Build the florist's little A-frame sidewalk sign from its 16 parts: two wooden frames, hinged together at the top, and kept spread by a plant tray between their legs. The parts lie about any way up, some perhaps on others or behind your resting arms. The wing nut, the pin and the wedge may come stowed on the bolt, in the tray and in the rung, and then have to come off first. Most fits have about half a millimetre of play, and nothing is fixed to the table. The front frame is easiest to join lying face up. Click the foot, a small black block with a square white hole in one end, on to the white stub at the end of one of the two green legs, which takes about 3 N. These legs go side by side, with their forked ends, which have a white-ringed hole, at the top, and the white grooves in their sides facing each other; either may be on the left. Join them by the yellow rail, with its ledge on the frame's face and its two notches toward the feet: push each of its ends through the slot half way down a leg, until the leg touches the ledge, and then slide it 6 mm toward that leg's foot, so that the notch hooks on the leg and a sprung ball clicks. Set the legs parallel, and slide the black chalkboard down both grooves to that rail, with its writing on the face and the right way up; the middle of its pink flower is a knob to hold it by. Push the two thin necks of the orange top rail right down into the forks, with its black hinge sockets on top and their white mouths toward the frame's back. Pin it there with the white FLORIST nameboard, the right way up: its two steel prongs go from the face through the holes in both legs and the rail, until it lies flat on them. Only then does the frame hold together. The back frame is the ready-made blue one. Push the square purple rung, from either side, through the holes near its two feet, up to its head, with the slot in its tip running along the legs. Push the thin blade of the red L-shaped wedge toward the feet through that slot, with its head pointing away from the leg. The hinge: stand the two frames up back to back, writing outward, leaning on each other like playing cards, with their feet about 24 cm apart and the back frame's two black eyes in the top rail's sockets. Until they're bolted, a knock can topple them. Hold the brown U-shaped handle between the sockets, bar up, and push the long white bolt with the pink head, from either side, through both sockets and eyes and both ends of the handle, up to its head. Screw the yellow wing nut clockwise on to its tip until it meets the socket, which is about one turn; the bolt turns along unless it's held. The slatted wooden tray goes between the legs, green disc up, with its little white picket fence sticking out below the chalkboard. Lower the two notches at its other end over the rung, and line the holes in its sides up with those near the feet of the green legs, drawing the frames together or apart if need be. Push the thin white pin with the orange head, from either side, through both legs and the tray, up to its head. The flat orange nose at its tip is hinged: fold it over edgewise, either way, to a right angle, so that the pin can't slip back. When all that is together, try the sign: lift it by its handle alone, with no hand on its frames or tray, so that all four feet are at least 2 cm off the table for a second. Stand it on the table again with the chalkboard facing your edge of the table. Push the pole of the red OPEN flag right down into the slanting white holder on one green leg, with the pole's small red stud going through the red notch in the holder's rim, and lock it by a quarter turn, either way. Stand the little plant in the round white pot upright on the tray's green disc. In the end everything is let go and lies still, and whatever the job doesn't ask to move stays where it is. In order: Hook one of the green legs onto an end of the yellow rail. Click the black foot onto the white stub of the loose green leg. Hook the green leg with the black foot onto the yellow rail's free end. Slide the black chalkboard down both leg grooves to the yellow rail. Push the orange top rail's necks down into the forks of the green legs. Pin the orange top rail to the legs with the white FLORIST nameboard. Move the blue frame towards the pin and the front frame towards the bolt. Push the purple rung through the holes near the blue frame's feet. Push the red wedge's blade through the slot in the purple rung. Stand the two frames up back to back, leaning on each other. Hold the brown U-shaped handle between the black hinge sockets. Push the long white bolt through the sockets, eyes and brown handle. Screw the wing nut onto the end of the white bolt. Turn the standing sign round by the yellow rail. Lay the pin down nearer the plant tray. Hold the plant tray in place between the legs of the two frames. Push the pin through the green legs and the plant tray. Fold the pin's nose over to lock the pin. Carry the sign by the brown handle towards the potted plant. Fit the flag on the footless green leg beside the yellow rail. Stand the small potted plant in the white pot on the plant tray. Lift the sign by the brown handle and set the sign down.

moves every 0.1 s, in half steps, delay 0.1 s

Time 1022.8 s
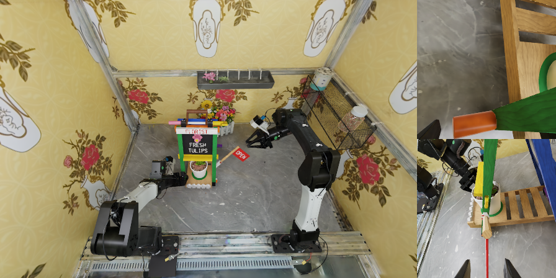C549 R542658377410542487499527596031 L459709361536577553593463490091

L481454471
L485454471
L485452463500506500500
L484446455500508500500
L481442445500508498500
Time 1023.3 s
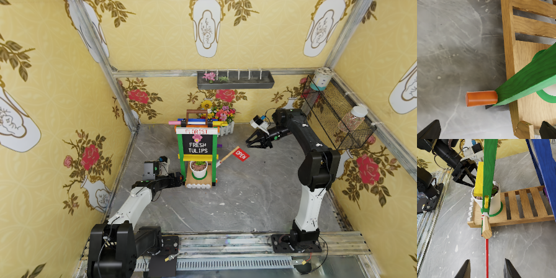C549 R542658377410542487499527596031 L454701356534576556593464492091

L483440439498508498500
L486446437496508498500
L490452437496510498500
L500468454496510498500
L505482469496510498500
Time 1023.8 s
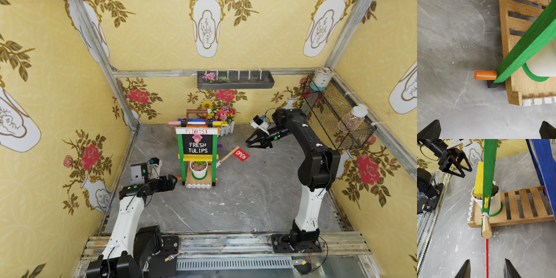C549 R542658377410542487499527596031 L448690347533575557593465492091

L511492483496510496500
L509490491500508498500
L506486497502506498500
L506484499504504498500
L504486502
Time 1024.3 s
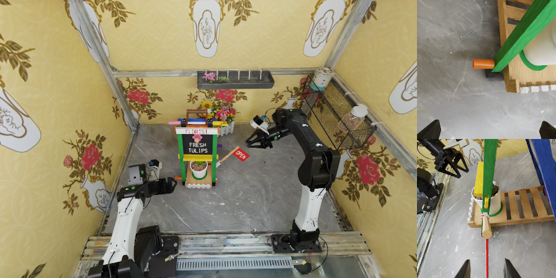C549 R542658377410542487499527596031 L449690344535577554593464491091

L502490502
L502494500
L500496500
hold
hold
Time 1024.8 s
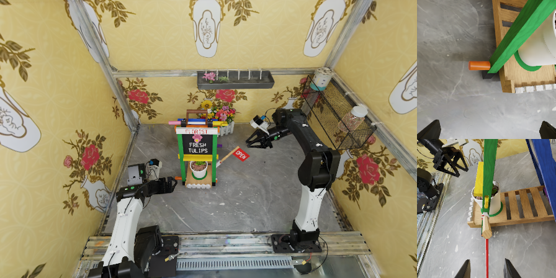C549 R542658377410542487499527596031 L449689344536576554592463489091

hold
hold
R522498494497506494500 L511468509506514518489
R543496488497512490500 L524434518513526533489
R566494478497520486500 L538396525522540550480
R586486468498526482500 L540386523525544562486
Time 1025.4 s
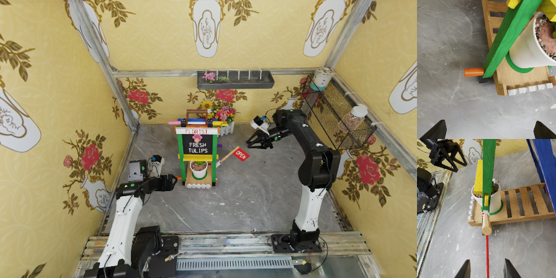C549 R544660377410543488501530596032 L453680346536575556593471479078

R591478462500528480500 L537386513526542568479
R587478460502528478500 L535390505526540570486
R580490455498528478500 L530392501528538570479
R578502451496528476500 L526392502530534568486
R574506451494528478500 L520400520532532565490
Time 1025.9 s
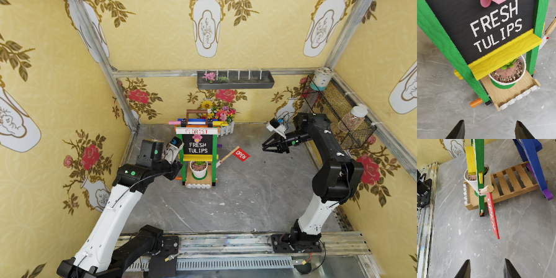C549 R560657370414551503522531593032 L466651349530572563583514445044

R568504456496526478500 L517406537532530565500
R546502470499518484500 L517416559530528566500
R527502484501510488500 L524420572530528566500
R511502491501504492500 L533426577530530568495
R508502495501502494500 L537428579532532567495
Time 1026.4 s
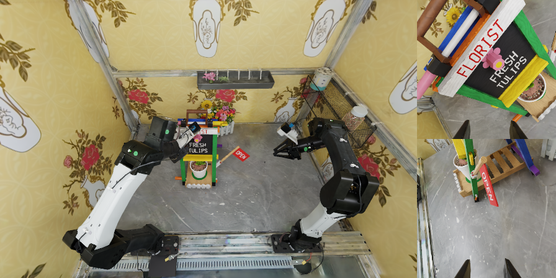C549 R570657364420558512536531588032 L474628359522565573557552436037

R508500495 L535446579530528564500
R506500495 L531462580527526560500
R506498495 L525490580522520550500
R504496496 L521506582520518542500
R502496498 L520512587521516536500
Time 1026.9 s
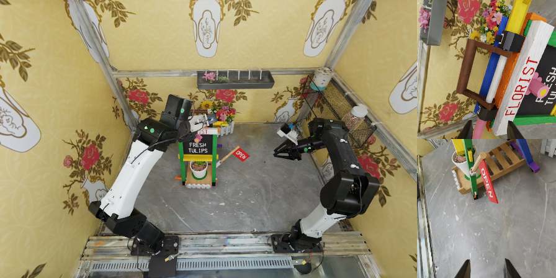C549 R570658363421560512537530588032 L481619374516559579523576439033

L518508595523514532500
L514510595525512528500
L514514591522510526500
L512512567516506519500
L510506543511502511500
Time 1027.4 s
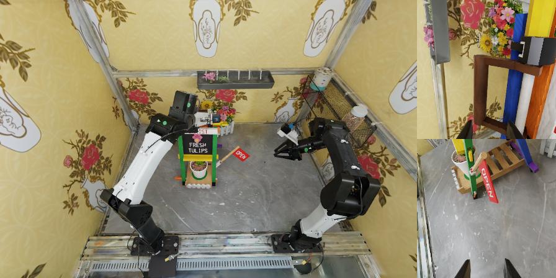C549 R570658363421560513537529588032 L483621386514554583503583445033

L506504528508500505500
L504502520506498501500
L504502518506496499500
L501506516
L501510514
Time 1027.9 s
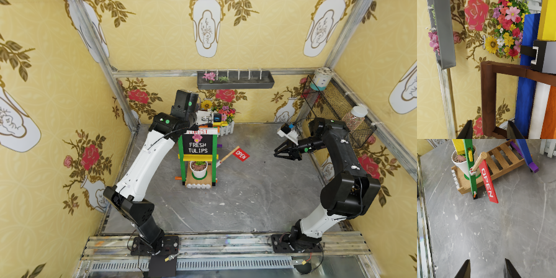C549 R570658363421560513537529588032 L484621390514551585498586449033

L501510510
L501504506
L500502504
L500504502
L500504500
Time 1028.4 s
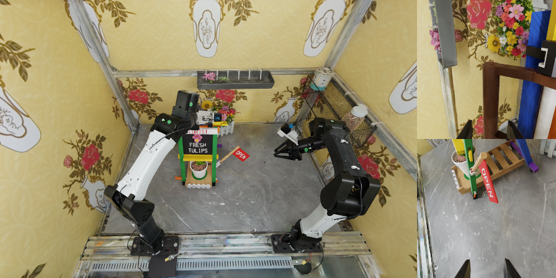C549 R570658363421560513537529588032 L484621392513550586498587450033

L500504500
L502504500
L500504500
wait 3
L501506508
L504512518
L505520530
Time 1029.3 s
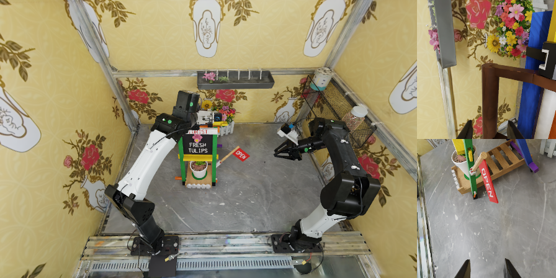C549 R570658363421560513537529588032 L484622392513550586499586450033

L505522538
L505518538502502500500
L507512534504504498500
L508504525506504497500
L508500519506504499500
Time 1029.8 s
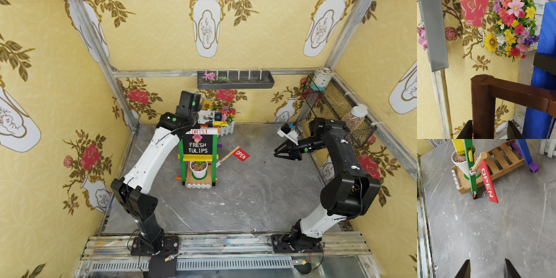C549 R570658363421560513537529588032 L484627399511551585500586448033

L507492511510504499500
L506490505512504499500
L504482500520504500487
L501462490530504499487
L498454478536504499493
